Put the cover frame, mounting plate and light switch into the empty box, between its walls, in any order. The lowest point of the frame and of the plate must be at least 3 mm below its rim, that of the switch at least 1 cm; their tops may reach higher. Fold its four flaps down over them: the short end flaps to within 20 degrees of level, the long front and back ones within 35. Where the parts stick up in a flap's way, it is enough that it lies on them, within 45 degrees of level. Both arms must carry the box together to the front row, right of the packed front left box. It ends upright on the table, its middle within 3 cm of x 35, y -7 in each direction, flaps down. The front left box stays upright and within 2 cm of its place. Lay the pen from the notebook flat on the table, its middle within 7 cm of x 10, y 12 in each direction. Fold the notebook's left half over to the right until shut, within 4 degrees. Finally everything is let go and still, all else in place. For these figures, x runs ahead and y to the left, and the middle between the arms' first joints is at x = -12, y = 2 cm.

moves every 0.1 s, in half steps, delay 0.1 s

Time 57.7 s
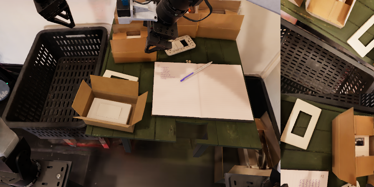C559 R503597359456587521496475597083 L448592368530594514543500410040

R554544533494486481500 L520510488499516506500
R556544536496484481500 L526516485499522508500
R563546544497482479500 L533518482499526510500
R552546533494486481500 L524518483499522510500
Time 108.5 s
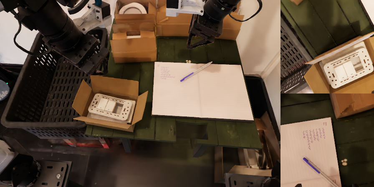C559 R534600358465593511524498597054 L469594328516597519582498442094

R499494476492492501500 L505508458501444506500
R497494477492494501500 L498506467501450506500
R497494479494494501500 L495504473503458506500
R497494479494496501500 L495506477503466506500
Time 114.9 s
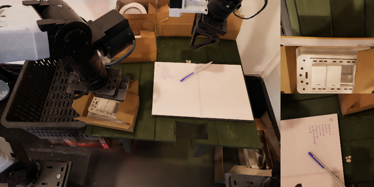C559 R534600355464593506520502598054 L471610320501599516598502480094

L419476502494504499500
L432498495492506501500
L447538489492508501500
L465568489492510501500
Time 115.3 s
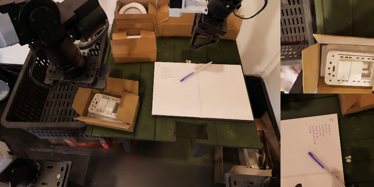C559 R534600355464593506520502598054 L461607322500599516598503482094

L475568491494508499500
L492562501499506494500
L507558507503506490500
L520546503503504490500
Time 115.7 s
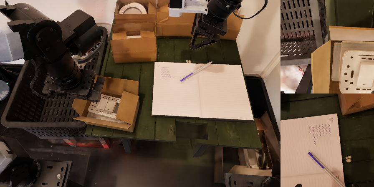C559 R534600355464593506520502598054 L457618321498599512598505480094

L533526498501504490500
L561508494501504492500
L580504486499502494500
L591502486499498494494
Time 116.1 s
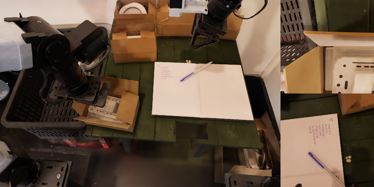C559 R534600355464593506520502598054 L463621319499599512597504476094

L590504488501494492494
L566516490501492494488
L547526494501492494488
L528524500501492494491
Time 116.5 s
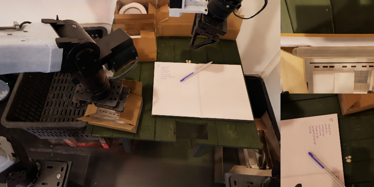C559 R534600355464593506520502598054 L473623317498599513597505476079

L522522503501494492500
L516496502501496492500
L514476504501498492500
L514446504499498492500
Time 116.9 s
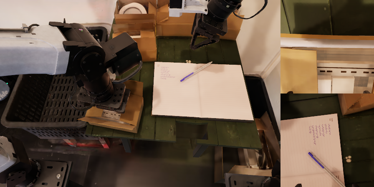C559 R534600355464593506520502598054 L474623317498599513597505478076

L514420504501498492500
L506418501499498492500
L493448491498544504500
L486478484496590516500
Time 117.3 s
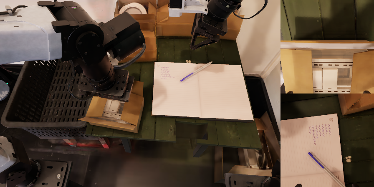C559 R534600355464593506520502598054 L477611319502599516597502476076

R485500492498500500500 L486496484497630522500
R472500484496500499500 L493498489499650522500
R447498471492500497500 L497498492500648518500
R429498460488500496500 L499498494500640516500
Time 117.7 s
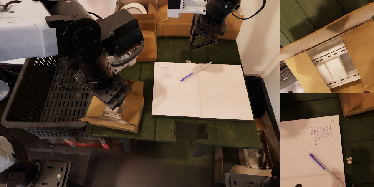C559 R531599354464593504519503598054 L475611318500599515564511424076

R427498458486502496500 L501498494500624514500
R431500457485506494500 L497494490501590508500
R435502455483508492500 L496492487504558502500
R431502455483508492500 L492490485506536497500
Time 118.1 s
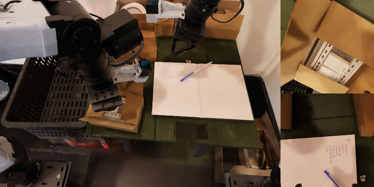C559 R517599348464593498516508598054 L475611318501599515521515403076

R450504463487508490500 L490492485504522497500
R452508464487508490500 L485492478509520495494
R451510461485508490500 L481490473513520492494
R437510459485508490500 L476486467517522490488
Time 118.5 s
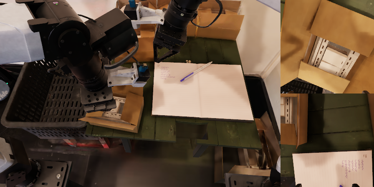C559 R506599342466594493517514598054 L473609316504598519511519402070

R454510466487506490500 L485486478513518490490
R454514464487506490500 L483488478517520490488
R452518464487508490500 L478492471521524491488
R452518468489508491500 L476494467521524491491
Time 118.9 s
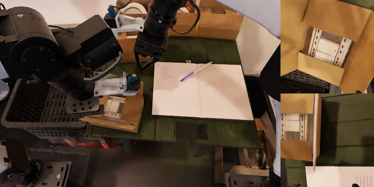C559 R497600337468594487517519597054 L469606311510596528502527404053

R456520468489506493500 L472492464526526485494
R467516474491506493500 L472498466528526486500
R484510484493506495500 L476508471524522489500
R493504489495506495500 L483508478521520491500
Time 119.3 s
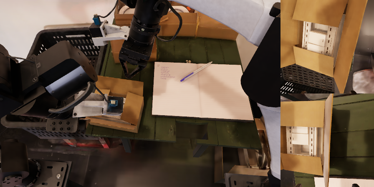C559 R490603333470594484518522596054 L464604304522590538491540409047

R499502492497504496500 L486510484519516492500
R501500494 L486514484517514492500
R501502492 L488512484515512492500
R501502492 L493508491513508492500
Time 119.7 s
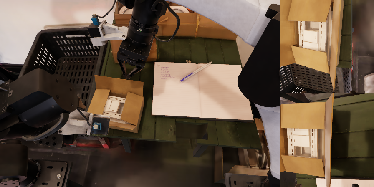C559 R489603333471594484519523595054 L461605300529585543484549414047

R501504492 L493508493511504493500
R501504494 L491514493509504495500
R501504494 L489514491509504495500
R501504494 L489512491507504493500
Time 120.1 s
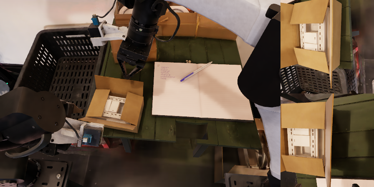C559 R489603333471594483520523595054 L460605298534582546481554418047

R499504494 L493512495505500495500
R499504494 L494510499
R501504494 L496510501
R501502494 L498510502
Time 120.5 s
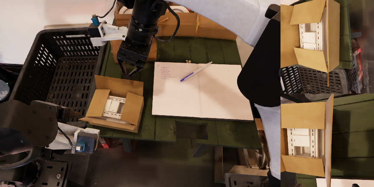C559 R489603333471594483520523595054 L460606298536580548481557420047

R501502494 L498510500
R501502494 L500510500
R501504494 L500510500
R501504494 L500510500
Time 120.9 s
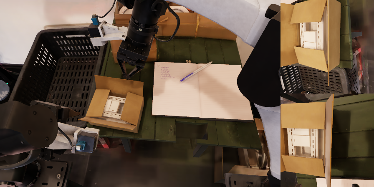C559 R489603333471594483520523595054 L459606298536580548481557420047

R501504494 L500510500
R501504494 L500508500
R501504494 L500508500
R501504494 L502506498
R501504494 L502506498
R502504496 L502506500
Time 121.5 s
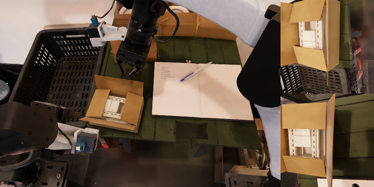C559 R489603332471594483520523595054 L459606298535580548482557420047

R504504501 L502506500
R504504501 L502504500
R504504501 L504504499
R504502501 L504504499
R504502501 L504504499
R504504501 L502504500
R504502502 L502504500
R504502502 L502504500
R504512499 L504504499
R505522495 L504504499
R508544487500500498506 L504502499
R506554485504500502506 L504502501
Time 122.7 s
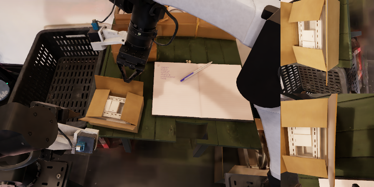C559 R490609330474594479521526594055 L459607298535580548482557420047

R501548492509500507500 L504502501
R494534503515500512500 L504502501
R486520516516500514500 L504502499
R484518518516500514500 L504502499
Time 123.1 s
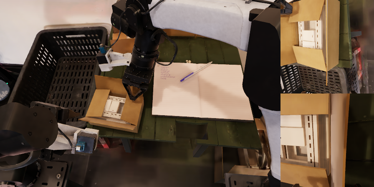C559 R492621327477594477522528594059 L459607298535580548482557420047

R486514516515500512500 L504502499
R488516513511500509500 L504502499
R488508513511500509500 L504502499
R490510513509500507500
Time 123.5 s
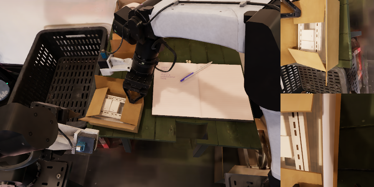C559 R492625327475594479521526594059 L459607298535580548482557420047

R490506513509500507500
R490500513507500505500
R491478511507500505500
R490456513507500505500
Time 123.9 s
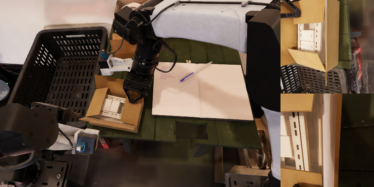C559 R492625327474594480521526594059 L459607298536580548482557420047

R492428515507500505500
R496408516507500505500
R500406514504500502494
R507410511500500498494
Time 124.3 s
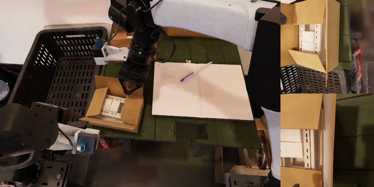C559 R488613331470594484520523595057 L459607298536580548482557419047

R511434507499500496494
R516462502495500493500
R521492495493500491500
R519502496495500493500
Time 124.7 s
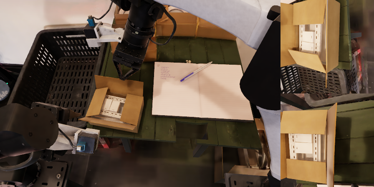C559 R487603331470594484520523595052 L459607298536580548482557419047

R514502500
R510500503
R509500505
R507500505
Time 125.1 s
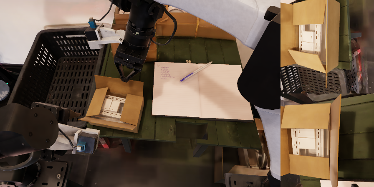C559 R488603331471594483520524595052 L459607298536580548482557420047

R507500507
R507500507
R507500507
R507500507
R507500507
R507500507
R507500507
R507500507 L503504506
R507500507 L505510511
R505500505 L515524524500502500506
R504500502 L524532533500504500506
L533540539500506498509
L544540536501512496505
